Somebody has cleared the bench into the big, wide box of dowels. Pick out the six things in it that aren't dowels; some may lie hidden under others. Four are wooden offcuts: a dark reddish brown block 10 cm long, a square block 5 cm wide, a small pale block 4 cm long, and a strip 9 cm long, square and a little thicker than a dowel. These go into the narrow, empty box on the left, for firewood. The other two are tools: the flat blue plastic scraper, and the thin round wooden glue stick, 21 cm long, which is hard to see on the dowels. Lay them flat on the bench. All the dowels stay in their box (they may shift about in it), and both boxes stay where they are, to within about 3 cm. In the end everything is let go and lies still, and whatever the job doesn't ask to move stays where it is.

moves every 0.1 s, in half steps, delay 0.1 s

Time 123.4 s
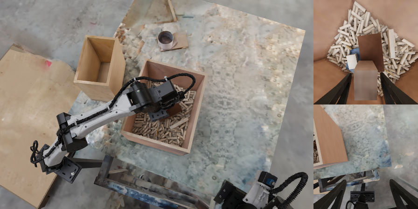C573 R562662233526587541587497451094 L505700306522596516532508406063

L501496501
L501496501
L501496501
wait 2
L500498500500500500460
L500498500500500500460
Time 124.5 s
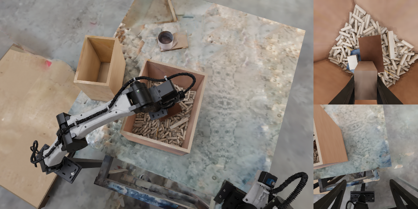C573 R562662233526588541587497451094 L506699306523596516532508406036

L498488496499500499490
L490478490497500497490
L485452489497500492490
L483424487495500485490
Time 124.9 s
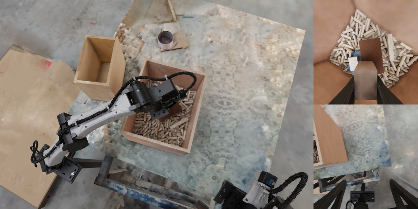C573 R562662233526588541587497451094 L507698307525595517532509406036

L477400487495498479490
L471376490498494473490
L475386485496496475490
L477404490495496479490
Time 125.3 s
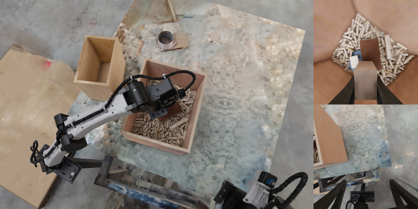C573 R562662233526588541587497451094 L506693306528594518533508406036

L480432492495496485490
L480456492493498490490
L481464491493498493490
L481462491494498492490
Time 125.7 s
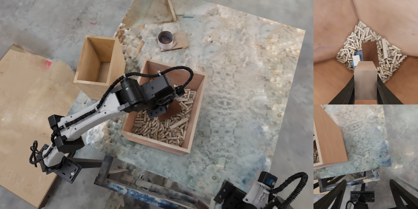C573 R562662233526588541587497451094 L506687306532593518533507406036

L484462494495498490490
L488464495498498490490
L494482495
L500506497
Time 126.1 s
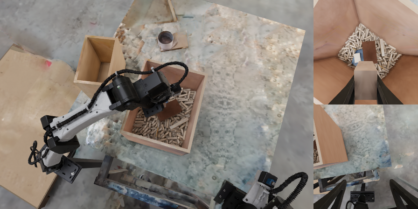C573 R562662233526588541587497451094 L504681305537591517535504406036

L506524500
L507522501
L510512504
L510512504
